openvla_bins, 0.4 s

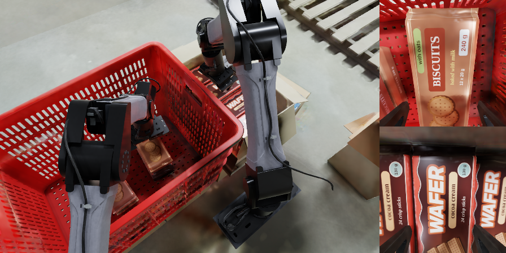R 108 -159 879, 24 33 91, 62 67 -41, 81. L -146 42 838, -7 39 92, 87 -43 25, 91. Camera 911, 0 -50 -87

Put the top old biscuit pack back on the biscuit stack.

128 128 128 128 128 128 222 128 128 127 128 128 129 255
